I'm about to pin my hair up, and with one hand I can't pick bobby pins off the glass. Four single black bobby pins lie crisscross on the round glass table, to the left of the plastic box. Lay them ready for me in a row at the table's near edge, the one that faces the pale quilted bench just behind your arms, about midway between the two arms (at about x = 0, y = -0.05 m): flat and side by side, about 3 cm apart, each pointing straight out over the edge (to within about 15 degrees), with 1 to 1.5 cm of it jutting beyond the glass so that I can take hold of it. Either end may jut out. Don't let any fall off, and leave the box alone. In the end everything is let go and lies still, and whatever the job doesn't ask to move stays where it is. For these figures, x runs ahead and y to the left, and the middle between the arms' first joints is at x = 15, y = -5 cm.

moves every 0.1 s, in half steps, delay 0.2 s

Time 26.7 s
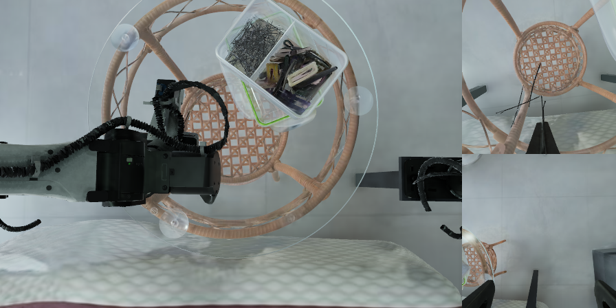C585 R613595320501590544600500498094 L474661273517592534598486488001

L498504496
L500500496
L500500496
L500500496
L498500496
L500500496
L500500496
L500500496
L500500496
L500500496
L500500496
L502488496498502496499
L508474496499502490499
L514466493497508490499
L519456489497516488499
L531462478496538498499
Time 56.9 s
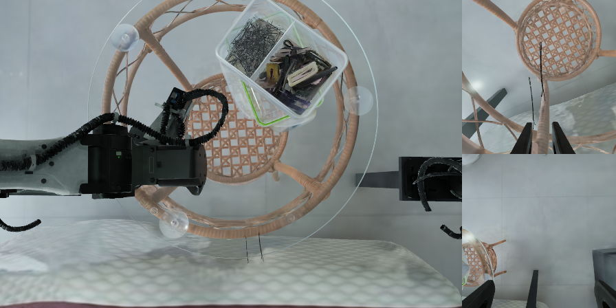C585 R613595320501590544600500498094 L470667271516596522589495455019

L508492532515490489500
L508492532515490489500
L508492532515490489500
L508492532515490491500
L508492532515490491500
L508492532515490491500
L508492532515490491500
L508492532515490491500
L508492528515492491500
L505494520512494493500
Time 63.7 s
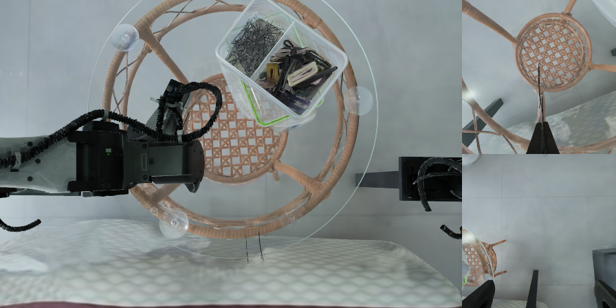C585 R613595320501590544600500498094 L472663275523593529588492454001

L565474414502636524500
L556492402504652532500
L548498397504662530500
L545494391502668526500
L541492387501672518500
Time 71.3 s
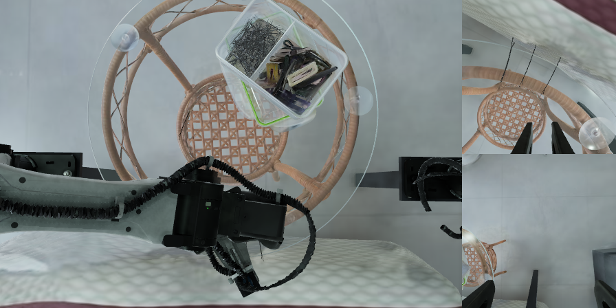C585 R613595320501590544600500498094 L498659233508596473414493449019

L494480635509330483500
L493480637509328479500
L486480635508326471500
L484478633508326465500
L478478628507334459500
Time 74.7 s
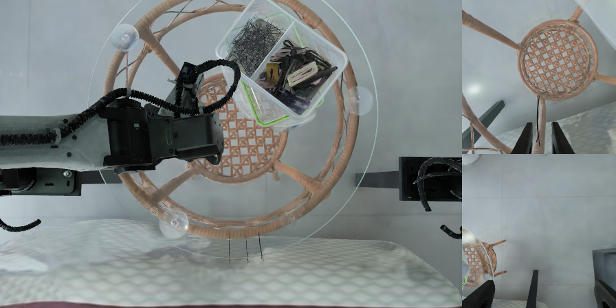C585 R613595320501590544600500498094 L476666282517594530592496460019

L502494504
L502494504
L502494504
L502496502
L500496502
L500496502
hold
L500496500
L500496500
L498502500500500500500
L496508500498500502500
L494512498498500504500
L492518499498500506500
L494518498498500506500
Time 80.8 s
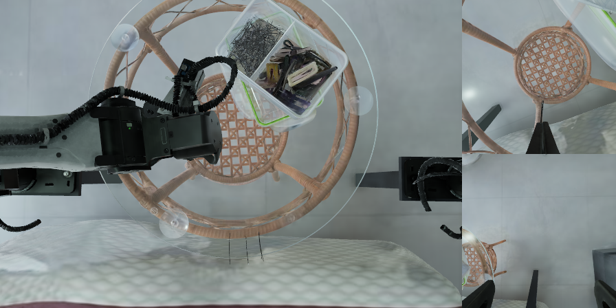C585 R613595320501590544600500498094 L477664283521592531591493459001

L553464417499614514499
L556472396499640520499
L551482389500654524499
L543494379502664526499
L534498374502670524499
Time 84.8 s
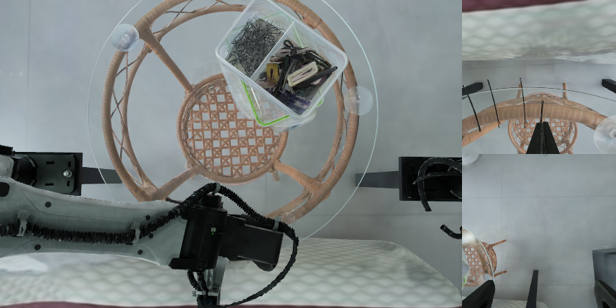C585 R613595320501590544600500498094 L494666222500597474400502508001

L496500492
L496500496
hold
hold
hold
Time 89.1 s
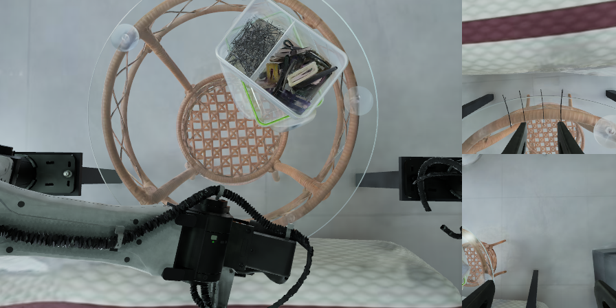C585 R613595320501590544600500498094 L498652218503593464401507510029

L491526521503488520500
L487550517505490524500
L493540514503492518500
L499522512503492510500
L503502512500492502500
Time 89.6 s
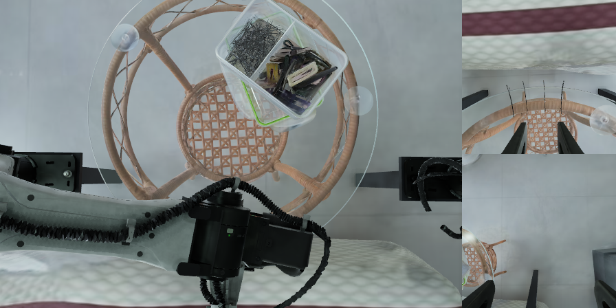C585 R613595320501590544600500498094 L499652220497594465400499507029

L507494510500492500500
L507496510500492500500
L507494510500492500500
L505496510500492500500
L505496510500492500500
L505496510500492500500
L505496510500492500500
L505496510500492500500
L505496510500494500500
L502496506
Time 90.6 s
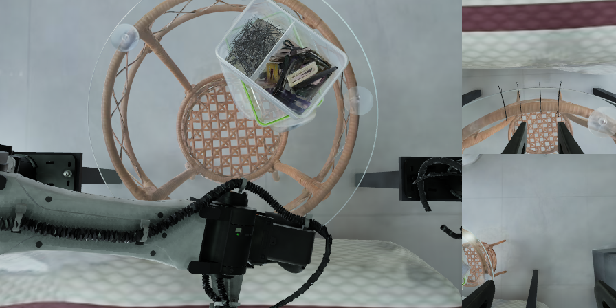C585 R613595320501590544600500498094 L499654220494594466400496506029

L502498504
hold
hold
hold
hold
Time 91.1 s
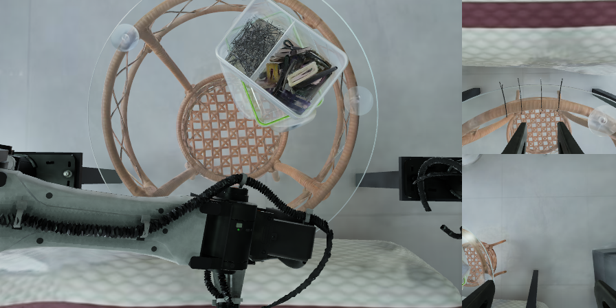C585 R613595320501590544600500498094 L499654221495594466400496504029

hold
hold
hold
hold
hold
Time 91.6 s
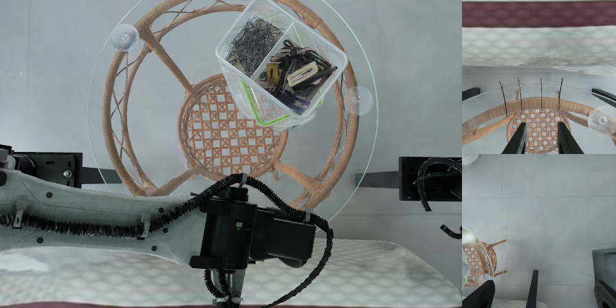C585 R613595320501590544600500498094 L499654222495594466400496503029

hold
hold
hold
hold
hold
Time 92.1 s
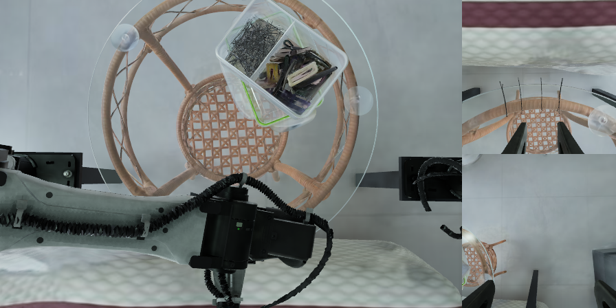C585 R613595320501590544600500498094 L499654222495594466400496503029

done
